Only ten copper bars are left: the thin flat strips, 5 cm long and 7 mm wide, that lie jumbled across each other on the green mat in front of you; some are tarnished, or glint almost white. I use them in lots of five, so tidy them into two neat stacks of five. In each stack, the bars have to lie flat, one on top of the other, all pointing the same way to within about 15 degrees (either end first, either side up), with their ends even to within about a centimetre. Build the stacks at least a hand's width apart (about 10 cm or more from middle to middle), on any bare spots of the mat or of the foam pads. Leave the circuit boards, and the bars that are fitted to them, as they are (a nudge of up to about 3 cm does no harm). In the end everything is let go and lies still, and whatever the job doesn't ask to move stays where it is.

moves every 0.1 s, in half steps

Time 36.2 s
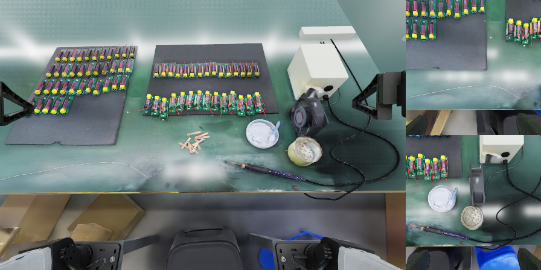C564 R580570297503588547600497499092 L403570300500588548600501500092

L522510502498506502500
L544518503496512504500
L583538506490522507500
L605550508489526511500
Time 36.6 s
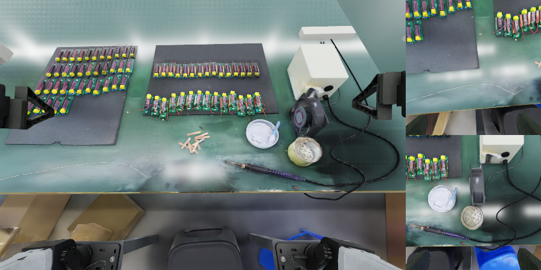C564 R580570297503588547600497499092 L414574301504589545599502488092

L617564509485528513500
L617574511483526513500
L615586513481526513500
L617590513483526513500
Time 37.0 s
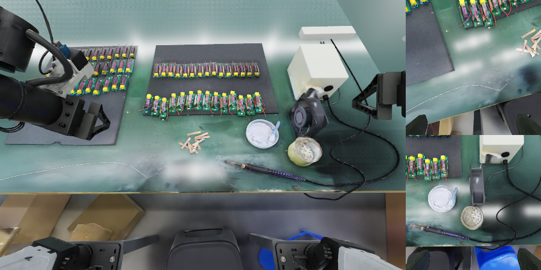C564 R580570297503588547600497499092 L437586303508593535594505467092

L619598511483526513500
L621606509481528513500
L621620509481528511500
L621628509479530512500
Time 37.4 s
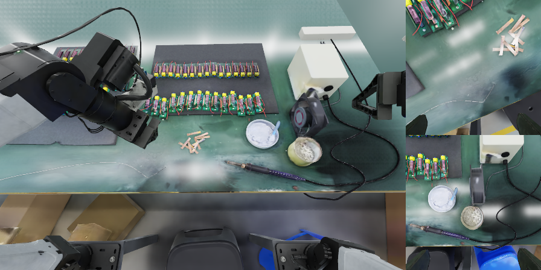C564 R580570297503588547600497499092 L459604305508597524586505450092

L621638505479530510500
L625644505477532508500
L601612504482526503500
L579574506488520499500
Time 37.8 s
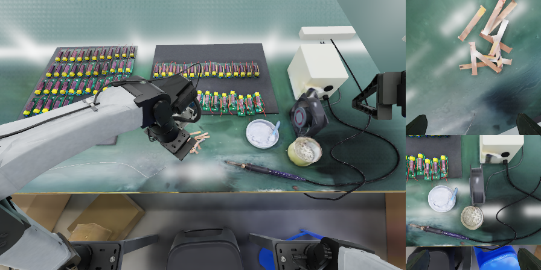C564 R580570297503588547600497499092 L475629305503600509578504437092

L551522510497512492500
L535494513503508490500
L525488508503508492500
L521488508504506494500
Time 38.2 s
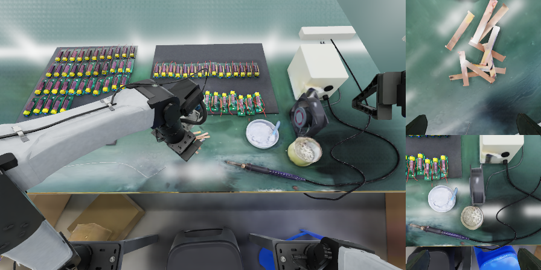C564 R580570297503588547600497499092 L478631305504600508577502436092

L521490508504506494500
L521490508504506494500
L516494505504506496500
L510498501
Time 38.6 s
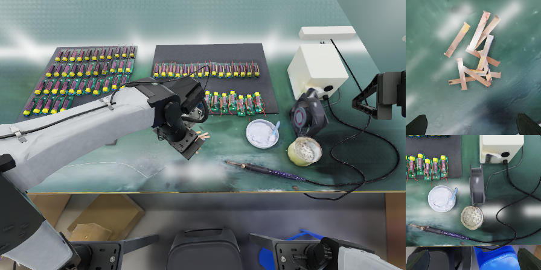C564 R580570297503588547600497499092 L480630306507599510575501434092

L504500500
hold
hold
hold
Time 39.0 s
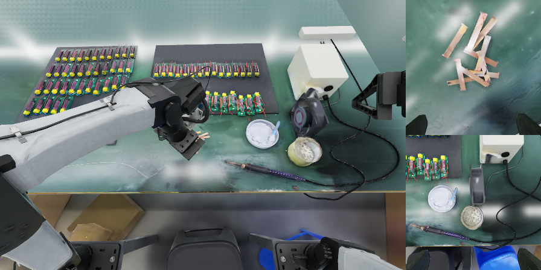C564 R580570297503588547600497499092 L481630306507599510575501433092

L505506520498518504460
L509512539498536506460
L515522567495572512460
L518530583491600519462
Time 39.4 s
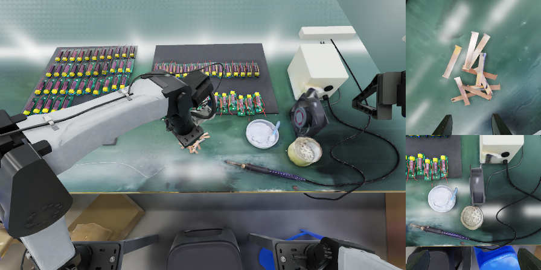C564 R580570297503588547600497499092 L486631313505600506558502419032

L514528581493594515473
L507522562495580510492
L496506530496552506500
L495498518500530502500
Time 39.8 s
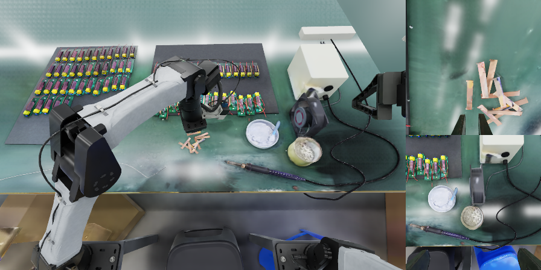C564 R580570297503588547600497499092 L489635322502600502524501403015

L487498509500512502500
L484502505
L482504501
L482504501
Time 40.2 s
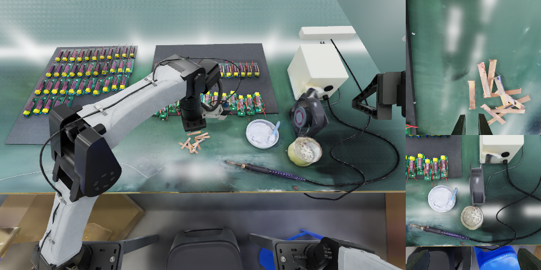C564 R580570297503588547600497499092 L489635323503600502520502402015

L484504501
L490504501
L494504498
L496504496
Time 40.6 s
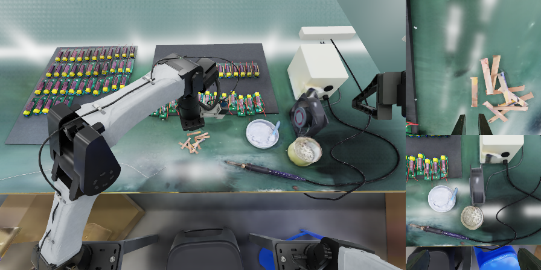C564 R580570297503588547600497499092 L488635323502600502521501402015

L496504496
L496504496
L496504496
L498504496
L498502496
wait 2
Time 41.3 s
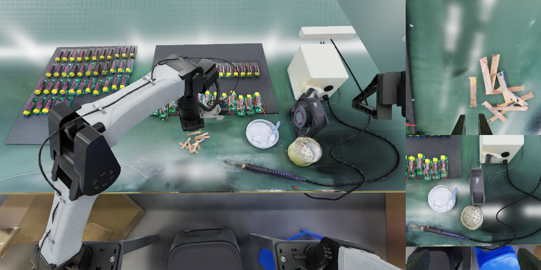C564 R580570297503588547600497499092 L488635323502600501521501402015

hold
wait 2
L498516500
L498532502
L498538502
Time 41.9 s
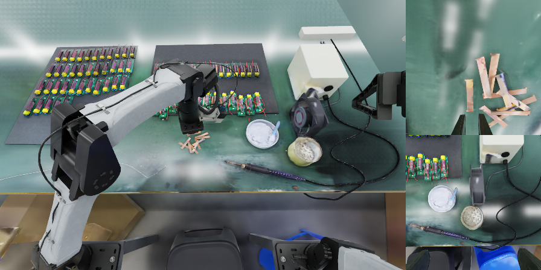C564 R580570297503588547600497499092 L487639322501600500521500402015

L500532506
L500524504
L500518506
L502514506
